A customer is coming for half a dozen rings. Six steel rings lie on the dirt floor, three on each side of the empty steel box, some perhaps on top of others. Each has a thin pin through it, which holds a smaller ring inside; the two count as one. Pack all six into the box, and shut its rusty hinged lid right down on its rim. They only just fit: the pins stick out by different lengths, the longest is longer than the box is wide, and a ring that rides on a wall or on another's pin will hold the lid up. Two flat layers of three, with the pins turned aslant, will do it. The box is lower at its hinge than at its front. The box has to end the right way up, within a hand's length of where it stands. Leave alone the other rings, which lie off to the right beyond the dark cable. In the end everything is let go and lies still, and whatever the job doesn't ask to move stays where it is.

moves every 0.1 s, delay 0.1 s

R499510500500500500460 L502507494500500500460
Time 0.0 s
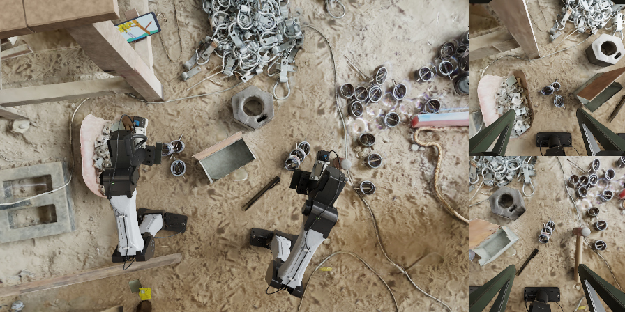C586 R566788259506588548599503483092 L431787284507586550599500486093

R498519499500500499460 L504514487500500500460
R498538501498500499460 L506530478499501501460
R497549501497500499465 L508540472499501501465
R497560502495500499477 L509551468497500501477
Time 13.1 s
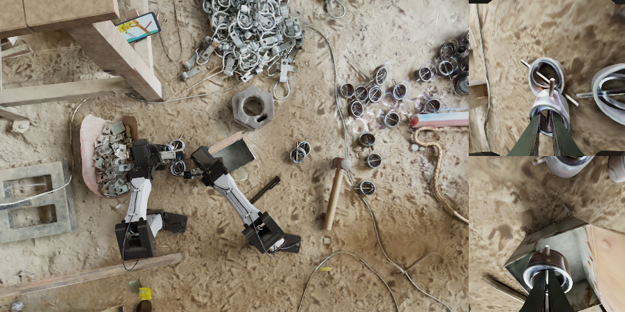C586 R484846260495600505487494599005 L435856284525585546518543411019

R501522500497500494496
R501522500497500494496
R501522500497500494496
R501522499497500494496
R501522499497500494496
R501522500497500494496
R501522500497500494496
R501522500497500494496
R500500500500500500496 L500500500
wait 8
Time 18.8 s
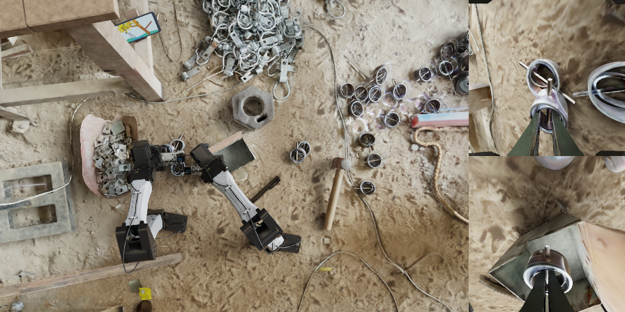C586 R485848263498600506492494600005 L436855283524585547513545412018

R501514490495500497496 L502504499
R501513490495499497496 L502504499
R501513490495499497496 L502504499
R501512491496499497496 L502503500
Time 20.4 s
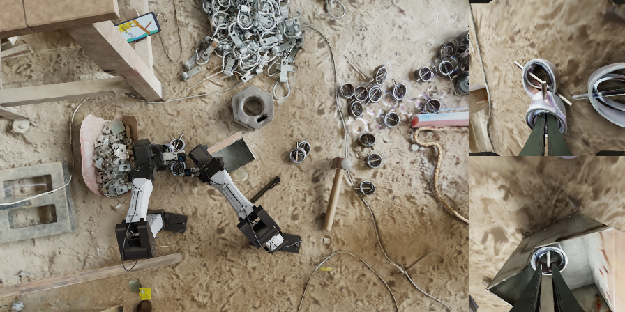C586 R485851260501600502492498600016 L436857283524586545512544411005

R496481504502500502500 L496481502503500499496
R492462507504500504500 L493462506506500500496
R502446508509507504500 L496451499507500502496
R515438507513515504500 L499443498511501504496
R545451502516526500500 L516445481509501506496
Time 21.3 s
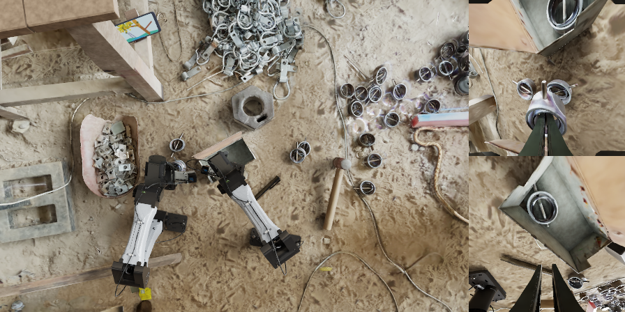C586 R506835258505599514528485595016 L452839263524590536500537407005

R586500519520550502500 L559464505502467502496
R585502520521550504500 L561465522505461500496
R584505519521550506500 L562468532508458498496
R584506517522550507500 L561467545513458495496
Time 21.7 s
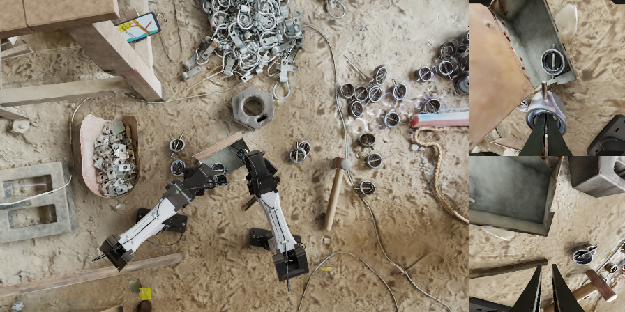C586 R533838265512595529572472563016 L475832259512594532512531406005

R583507515522550509500 L561469552516459494496
R569513513519542508500 L548480550516465494496
R555519511515534508500 L538489545516471495496
R532521508508520506500 L516503530513480498496
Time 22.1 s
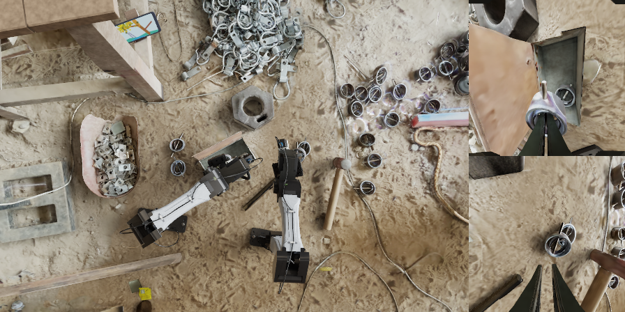C586 R558842272522588543595470512016 L494829272500592540543536417005

R518523505502511504500 L504511519510488500496
R507515503501505502500 L497506511508493501496
R505506501501503501500 L495502508507496502496
R506501500501503500500 L497497509507497502496
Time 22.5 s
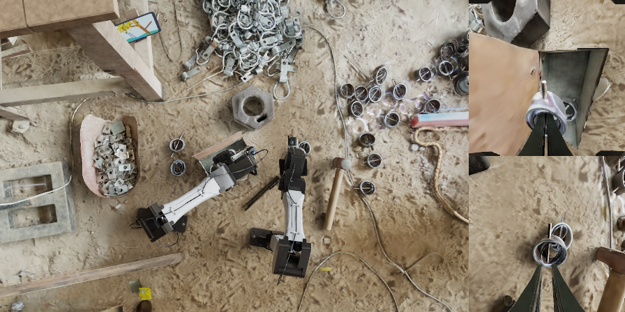C586 R563849274524587542597474500016 L496834275497590543552538424005

R506499501 L498495509507497502496
R506499501 L498494509507498502496
R506499501 L498494509507498502496
R505499501 L498495508506498501496
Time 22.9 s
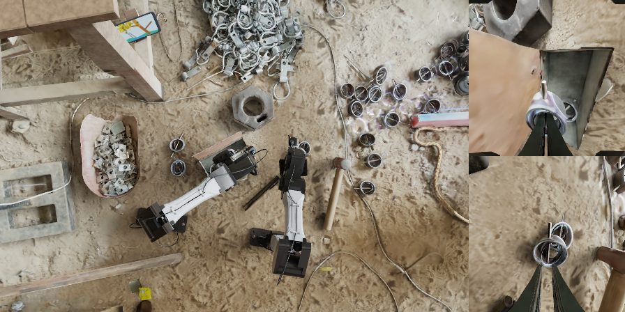C586 R564849274524587542597474499016 L496834276496590544553540425005

R504499501 L499496505504499501496
R502500500 L499497503
L500498501
hold
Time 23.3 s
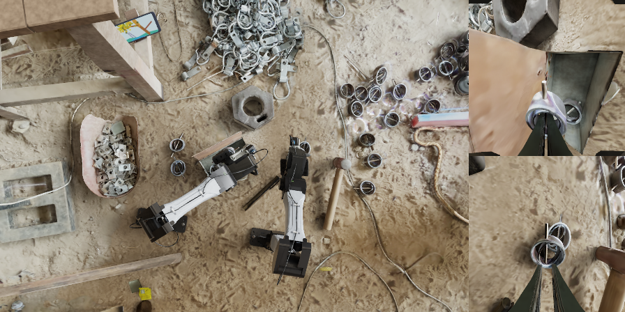C586 R565849274524587543597474498016 L496833277494588548553543427005

hold
hold
R499506505501501501500 L499509499496501500496
R498512510501503502500 L497518497492502501496
R500516508500503502500 L497527497491502503496
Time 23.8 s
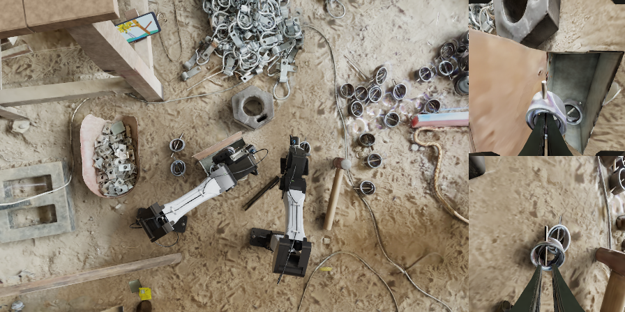C586 R565849276524586544597474497016 L496833277494588548553543427005

R502515504 L497533497490502506496
R503512504499501501500 L496533499491502507496
R504512503 L496531500492501506496
R503511504 L495527502493501505496
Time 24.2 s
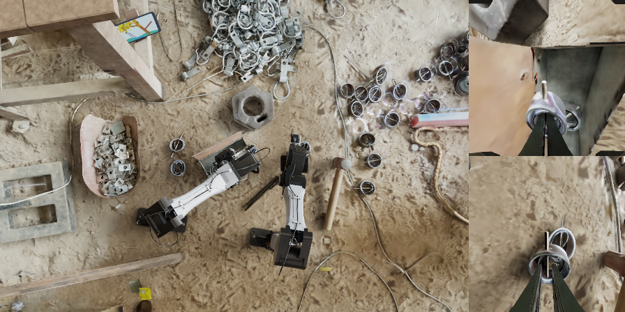C586 R566854278525587543597476494016 L496842277489590542550541424005

R503509505 L494526503493501505496
R501505503 L495522504494501504496
R500503501 L497517504495501503496
R500503501 L498510503497501501496
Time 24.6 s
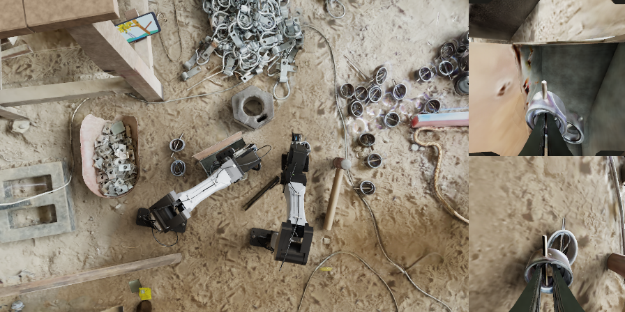C586 R567857279525587542597476493016 L496849278485591538549540423005

R500503501 L499505502497501500496
R500503501 L498502501
R500503501 L498502501
R500503501 L498502501
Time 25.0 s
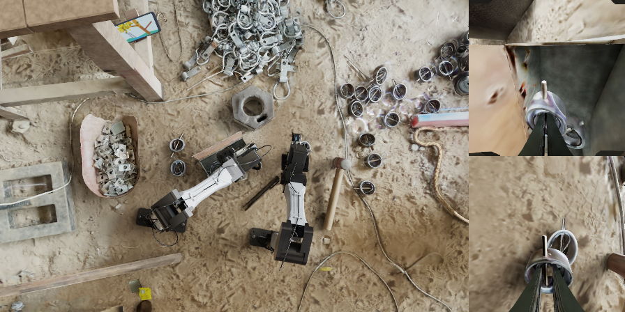C586 R567857279525587543597476493016 L496851278484591538548540422005

R500503500 L498502501
R500503500 L498502501
R500503500
R500503500
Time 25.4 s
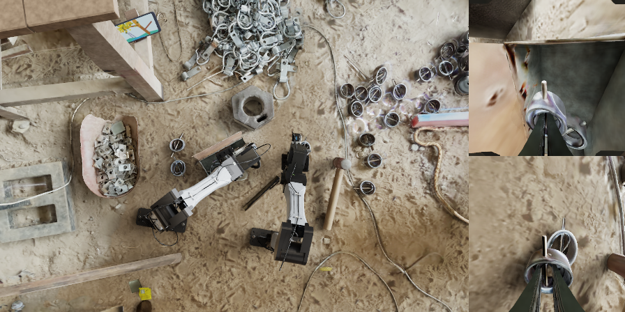C586 R567857279525587543597476493016 L495851279484592536548539421005

R500503500
R500503500
R500503500
R500503500
R500503500499499500483 L500499500500500500514
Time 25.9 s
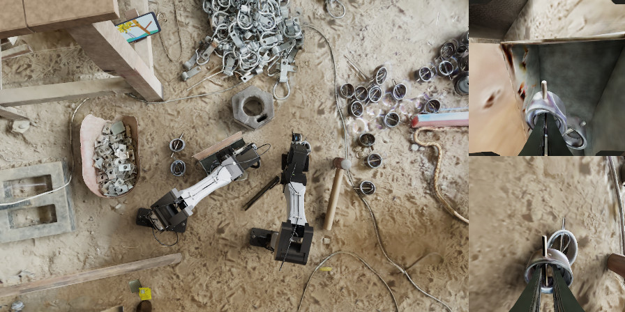C586 R567857279525587543597476493016 L495851278485592535548538421005

R500503500499499500483 L500499500501500500513
R496504501499497501500 L500499500501500500510
R494504500498497502500
R494504500498497502500
